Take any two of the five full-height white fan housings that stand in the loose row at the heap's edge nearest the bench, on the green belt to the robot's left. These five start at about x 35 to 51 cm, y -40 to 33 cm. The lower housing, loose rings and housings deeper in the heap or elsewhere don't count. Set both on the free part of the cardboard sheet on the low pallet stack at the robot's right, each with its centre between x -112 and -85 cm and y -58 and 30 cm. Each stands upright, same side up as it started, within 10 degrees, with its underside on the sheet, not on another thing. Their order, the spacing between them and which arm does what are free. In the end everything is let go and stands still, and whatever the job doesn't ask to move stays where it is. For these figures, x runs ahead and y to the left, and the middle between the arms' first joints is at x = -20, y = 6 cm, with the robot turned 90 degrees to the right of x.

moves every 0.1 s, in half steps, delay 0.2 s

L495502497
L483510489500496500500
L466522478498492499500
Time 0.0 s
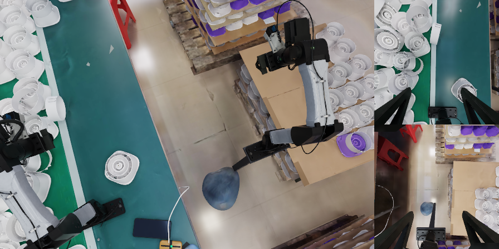C572 R580696376485589543594499535092 L375699300480588542591501540092

L450530462500490500500
L439536448502488501500
L436542433504488502500
L436544419504488502500
L439550405505488503500
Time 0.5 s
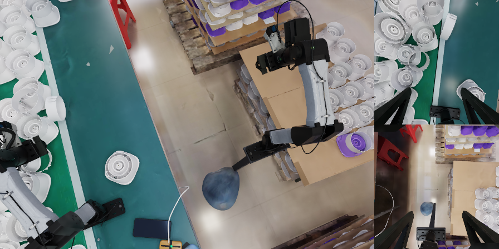C572 R580696376485589543594499535092 L361709289476591535584501554092

L446556397505488503500
L457560392507488504500
L469562391508488506500
L482560391509488509500
L493558397509490509500
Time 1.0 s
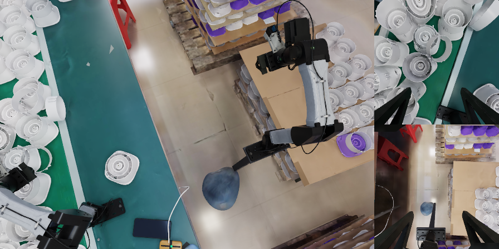C572 R580696376485589543594499535092 L349724266472591530573500568092

L504552407510490512500
L510548420510492512500
L515538433509494514500
L513528450507498513500
L510518467507500513500
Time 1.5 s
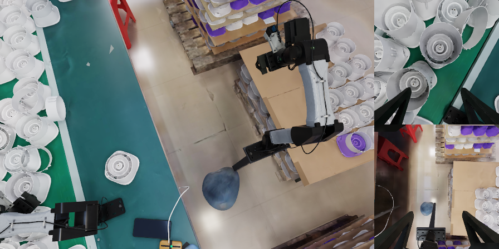C572 R580696376485589543594499535092 L349739242465590527559499581092

L506506485505504512500
L499496497505506512500
L495488504503506511500
L495488506504504509500
L495488506504504509500
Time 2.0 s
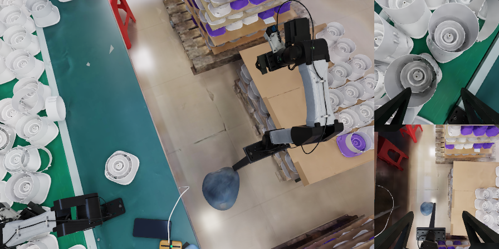C572 R580696376485589543594499535092 L351743238463589527558499581092

L496488507504504509500
L495488506504504509500
L495488504504502509500
L495488504504502509500
L495488504504502509500
L495488506504502509500
L495488506504502509500
L495488506503502506500
L496488507503502506500
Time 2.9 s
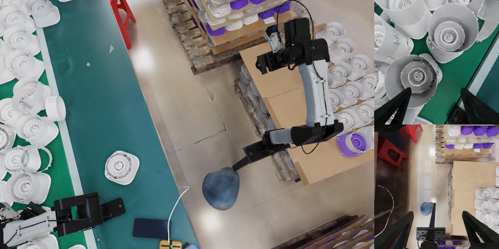C572 R580696376485589543594499535092 L351743238463589527559500581092

L495486506503502506500
L488502510503502506460
L484518514503502506460
L483532516504502505471
L489534517506502501489
L490528515505500498495
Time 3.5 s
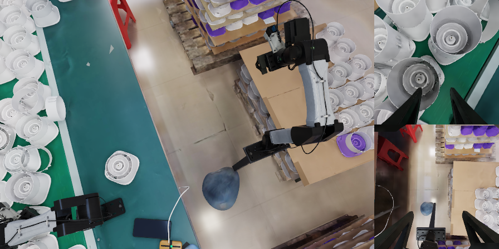C572 R580696376485589543594499535092 L348746239460587527559502580047

L494514512
L494512511
L493512510
L493514510
L493516510
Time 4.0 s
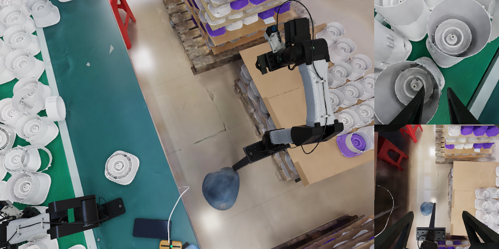C572 R580696376485589543594499535092 L347750240460587528560501580043

L494516508
L494514508
L497508505
L497502505
L496500503
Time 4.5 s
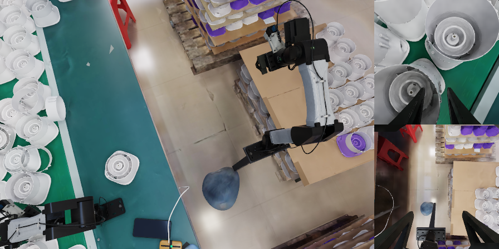C572 R580696376485589543594499535092 L346753241461587529560500580043

L496500503
L496500503
L496498503
L496498503
L496498503
L496498503
L496498503
L496498503
L498498504
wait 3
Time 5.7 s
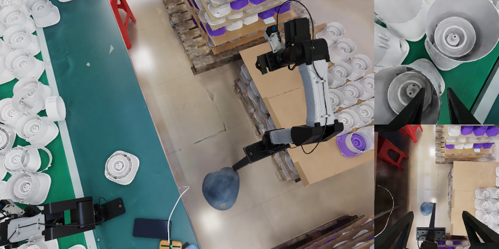C572 R580696376485589543594499535092 L346753241461587529559500581043

hold
L499498502501500503460
L499500502501500503460
L501500503502500501483
L500500500500500500494
L500500500499502502494
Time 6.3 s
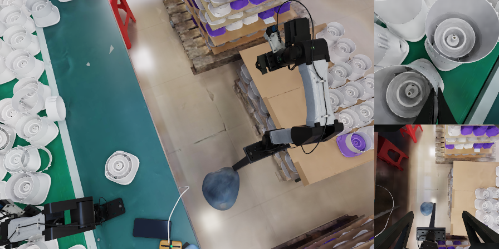C572 R580696376485589543594499535092 L346753241460587529559500581007

L500500500499502502494
L496458498498502504494
L492416498499502506494
L484368496497502510494
L470336493495502518494
L472326492496502520494
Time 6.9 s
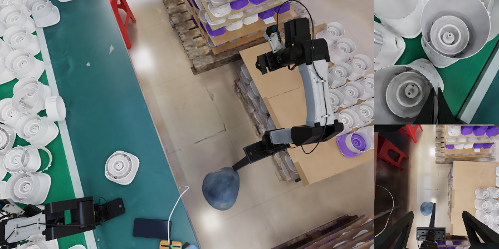C572 R580696376485589543594499535092 L348747242466589530558495581007

L479332493495502518494
L482384495496502516494
L482436495497502514494
L495478497
L496482498
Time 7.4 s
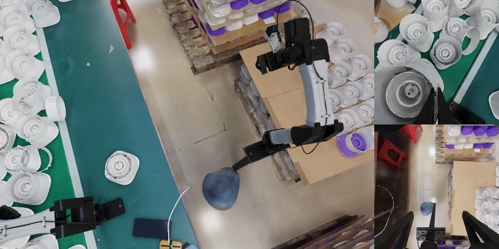C572 R580696376485589543594499535092 L345721241459587529559500581007

L496482498
L496482498
L496480498
L496482498
L496480498
L496480500
L497480501
L496480498
L496480498
R479502489500490500460 L498478521500508504494
R459506479500480500460 L499474545500516504494
R451506472500476500481 L509470565499524506494
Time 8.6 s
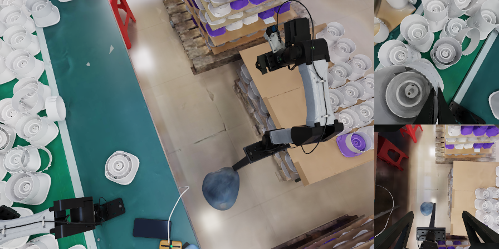C572 R579696376485589542593499535072 L345722242460587529560500580007

R458500473504476502500 L517466572499526506494
R462494473505478503500 L522464575498526508494
R474490482507484504500 L514462546497514510494
R471490482507484504500 L520460544499514511494
R467494481505482503500 L528462551499518511494
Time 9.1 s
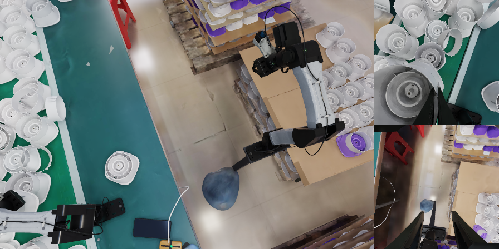C572 R572699372480590538587499549053 L350721258469588537575498566007

R463494476505478503500 L535460566499524511494
R473492483505484503500 L522464543500514509494
R473492483504484505500 L526466541500514509494
R469492482506482505500 L531466548500518509494
R463494476506480505500 L544462562502524510494
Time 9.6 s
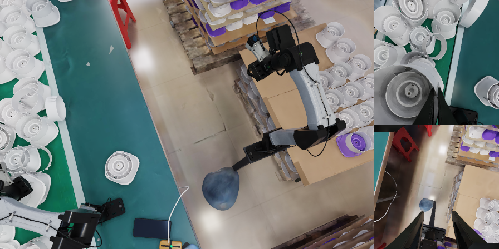C572 R567699370476590536583499556053 L356720268475588541583498556007

R472492481504484505500 L529464540503514511494
R472492481504484505500 L531464536503514511494
R468494479504482505500 L536466544502518510494
R463496476504478505500 L548466559503524511494
R474494482504484505500 L530466538503514511494
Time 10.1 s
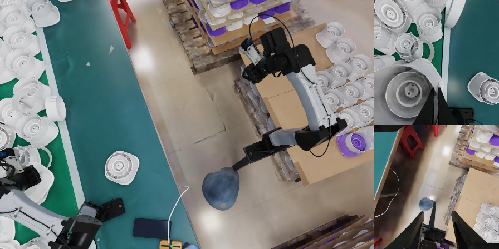C572 R561700366472590533575500566053 L367719281484588544592498538007

R474492482504484505500 L529464535505512512494
R468494479504482505500 L535464541505516512494
R463496476504480505500 L548462555507522513494
R474494482504484505500 L528462537508514511494
R474494482504484505500 L528464537508512511494
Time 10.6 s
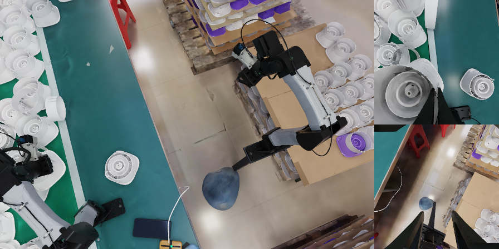C572 R556701363468590530568500573053 L378719291492589546598498522007

R467496481504482505500 L537466542508516511494
R463498476504480505500 L551466554509522509494
R474496482503486504500 L529468535507512508494
R474498482503484504500 L531470536507512508494
R469498482503482504500 L541474542507516508494
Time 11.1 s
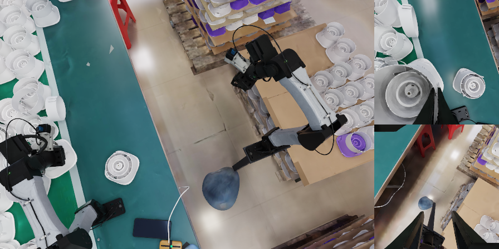C572 R551702361465590527561500579053 L389718298498588547600498508007

R462502478502478505500 L557474550508522506494
R472500485500484504500 L533474536506512505494
R471504482499484502500 L535474532508512506494
R466504482501482503500 L544472537508516506494
R459504479501480503500 L563474544508522506494
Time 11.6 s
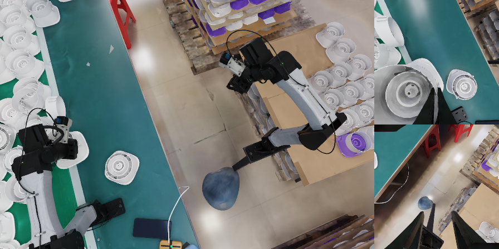C572 R546702358462589525554500584053 L399719303504588546600499495007

R472504485501484503500 L537474533508514506494
R470506484499484502500 L539476529508512506494
R466506482499482502500 L549474532511516506494
R459508479499480502500 L565476539511522506494
R470504484501484503500 L542476529509514505494
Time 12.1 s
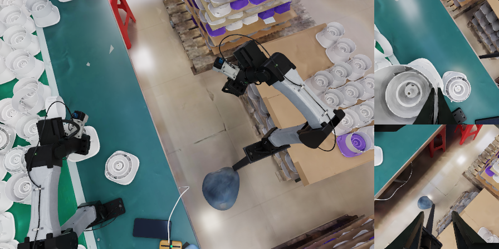C572 R540704355460589520544500590053 L414719309512588545597499476007

R470502484500484504500 L543476525509512505494
R467504481500482504500 L551476527510516503494
R460508477499480502500 L570478530510520503494
R471508482499484502500 L545478526510514503494
R470506484499484502500 L547478522510514503494
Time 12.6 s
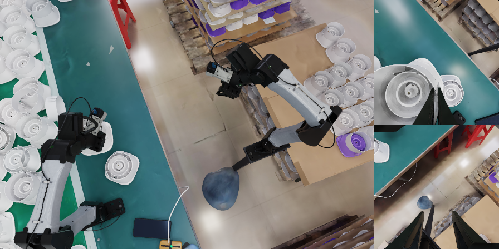C572 R535705353457589516535500594053 L428721311519589542592499462007

R469504482501482503500 L557476521511516501494
R460506477500480504500 L574480523511522501494
R470504484500484504500 L551478520511514501494
R471506482499484502500 L550480517511514501494
R467508481499482502500 L560478515512516499494
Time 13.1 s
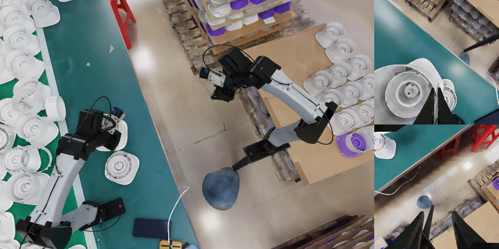C572 R530707351456589512527500596053 L440723312524589539587499450007

R458508476498478504500 L578482516509522500494
R470502484500484504500 L552480516509514500494
R469500482500484504500 L552480516510512498494
R465500480500482504500 L561480512512516499494
R457504478500480504500 L579484510510522498494
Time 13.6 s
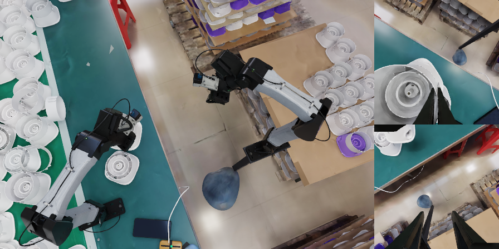C572 R525709348456589507518501598053 L454725311529589536579499438007

R467500485502484505500 L553482510510514498494
R467496485501484507500 L553482510510514498494
R465496481501482507500 L563482508510516498494
R457500478500480504500 L583488505510522498494
R466496482500484504500 L556486509510514498494
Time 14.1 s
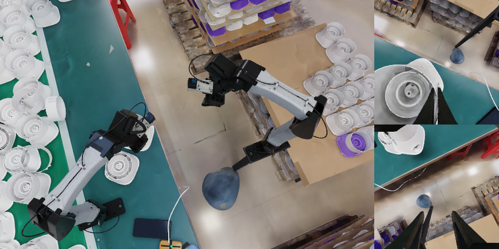C572 R520712345455590502508501600053 L468728309534589531569499428007

R465492484501484507500 L556486509508514497494
R461486484503482511500 L566484508511516497494
R454490480503480511500 L583490505511522497494
R463488485502484510500 L558486506509516496494
R462488487502484510500 L558486510509516496494
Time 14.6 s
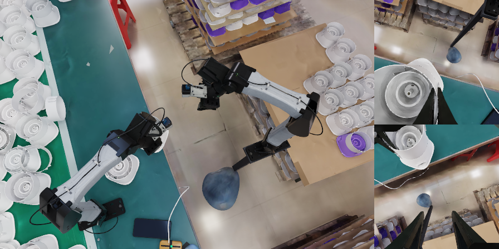C572 R515716343456590498500502600053 L480731306537589527560499420007

R458488485502482510500 L571486508509518496494
R453492482502478510500 L588490505510524494494
R463486485502484510500 L563488504509520496494
R451496481502476510500 L559488508509518496494
R435508473501470512500 L566486512508520493494
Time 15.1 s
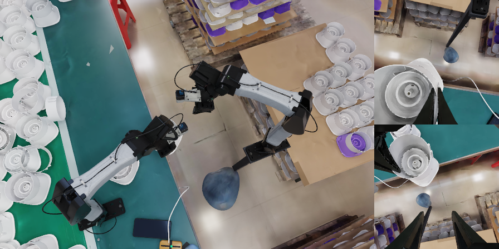C572 R510719341457590493490503599053 L492736304539589522550499414007

R435512473501470512500 L563486513508518493494
R446518474500472509500 L560490511507518495494
R450514478500474509500 L555486515508518493494
R462506482500480509500 L545480517508514493494
R463510485500486509500 L537480515508514493494
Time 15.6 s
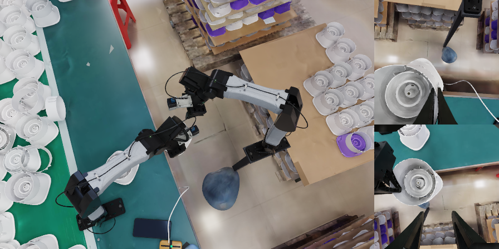C572 R501727338458590486475503597053 L502739305541589519543499410007

R464504486501492512500 L535478516508512493494
R470510484499494506500 L533478515508512493494
R480522483 L527476514508510493494
R482526486 L520474513508508493494
R486524488 L519472512508506493494
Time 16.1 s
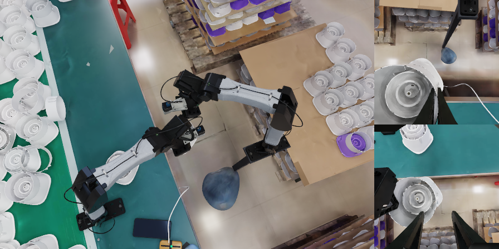C572 R496728337455588486471500596053 L505740305542589517540499408007

R487520486 L517472511508506493494
R487520486 L517472511508506493494
R487520486 L516472513508506493494
R489520490 L516472513508506493494
R493516492 L516472513508506493494
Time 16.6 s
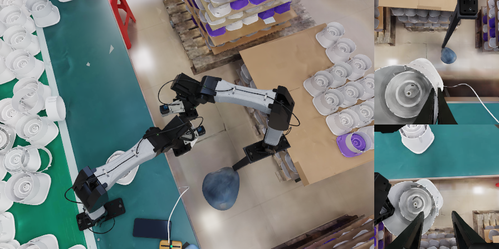C572 R494732336455588485470500595053 L505740305542589517539499408007

R496510491 L516472513508506493494
R496506491 L516472513506506492494
R495506493 L513476509505504494494
R495506493 L508486506
R495506493 L504492505
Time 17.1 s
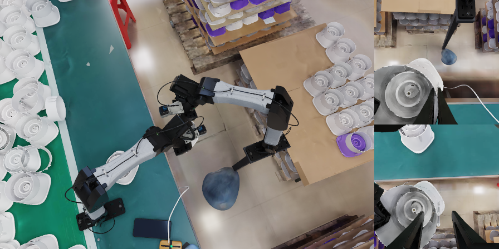C572 R494733336455588485470501595053 L507738306544588518538500407007

R495506493 L504492505
R495506493 L504492505
R497506494 L504492505
R498504495 L503494504
hold
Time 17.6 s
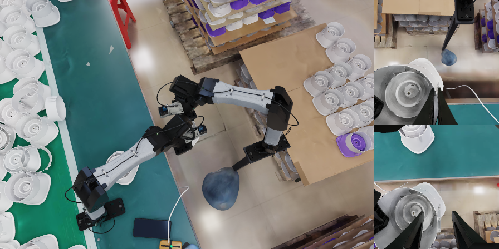C572 R493733335455588485470501595053 L507737306545587519537501407007

hold
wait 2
R500502500
R500506500
R500506500499500502460
R501504498500500500460
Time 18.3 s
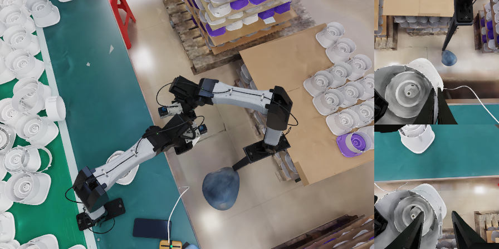C572 R493734335455588485471501596043 L507737307545587519537501407007

R501500498500500500468
R500496500500500500486
R502496501500498500492
R502496501499498502493
R502496501499498502493
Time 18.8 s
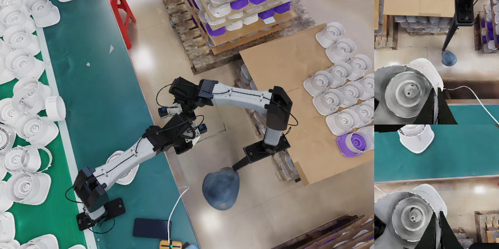C572 R493735335455588485471502596009 L507737307545587519538500407007

R502496501 L499502497502502501540
R502496501 L498502499501502503540
R502494501 L498502499499500502532
R500494500 L499502497497498501509
R499492502 L496508495
R499492502 L496510495
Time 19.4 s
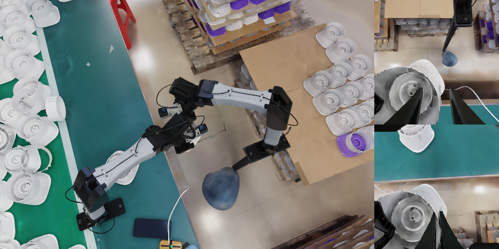C572 R493736335455588485471502596008 L508736307546586520536502407053

R499490502 L496510495
R499492502 L496510495
R499492502 L498480499498496499500
R499490502 L502450501502496496500
R499490502 L506424505504496493500
R519498510501504503493 L484434505504494493489
R540504519501510503493 L459452505503492495489
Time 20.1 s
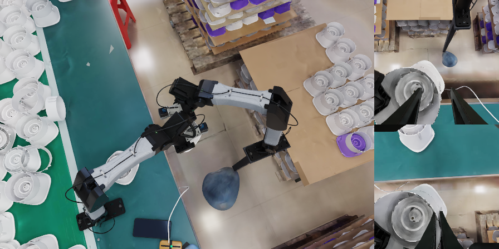C572 R493736335456588485471502596008 L508729308548585521536503407054

R561504530501518503493 L434466506501488498494
R569484545503526508493 L413464511501484498500
R571472553505530512493 L403468512501484498500
R548470538505524512493 L428484503500490500500
R548478538504524509493 L430492504497490501500
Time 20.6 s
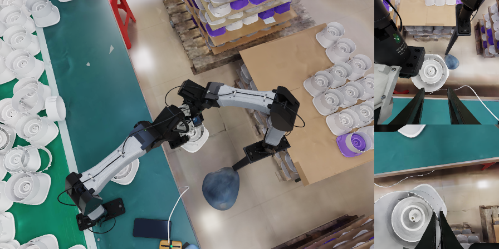C572 R506743338457590489483504598008 L499720313549582528542506410043

R555484542504526509493 L426498504496488503500
R572490551505530507493 L409496511496484503500
R548480541505522507493 L430494504497488501500
R547482540505522507493 L431494502497488501500
R554486544504526509493 L426500499497488501500
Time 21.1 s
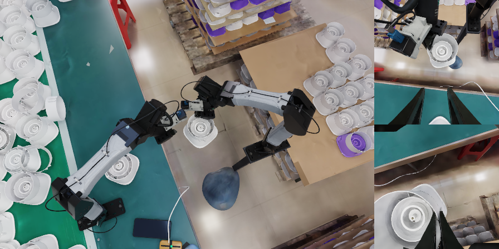C572 R518746344456590495497504600008 L487718317547582533549507413043

R571492551505532507493 L410502507497484501500
R549484539507524508493 L432500500497488501500
R547486540507522508493 L433500499497488501500
R554490544505526507493 L427504498496486503500
R571496551505530507493 L410506503496482503500
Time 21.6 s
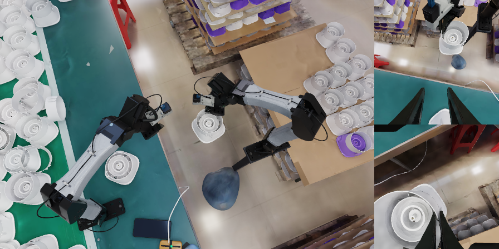C572 R528748349455589502512503599008 L476717321545581537554508417043

R548488538505522507493 L434504497497488501500
R546488538506522505493 L434506492496488500500
R553490541508524506493 L428510491496486500500
R569496550508530506493 L412510497495482502500
R548490538508520506493 L437508492496488500500
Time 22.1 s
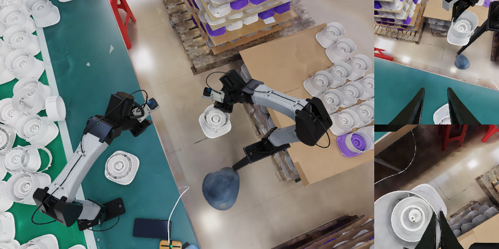C572 R542752357457589511532504595008 L461717326540582542563509423043

R548490538506520505493 L438508490496488500500
R555492542508522506493 L430512486496486500500
R569496550509528505493 L414512491496482500500
R545490535509516505493 L437510487496488500500
R545492535509516505493 L439510484496488500500
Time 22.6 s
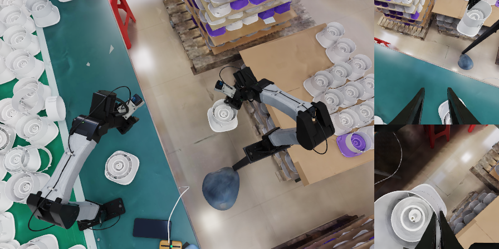C572 R554755364460590519549504587008 L447717329535582546571510430043

R553494541509520505493 L433514481496486500500
R570500548509526505493 L417516481495482502500
R546494533507516504493 L440512480496486500500
R546496533507516504493 L442514477494488499500
R554502539505520503493 L434516475494486499500
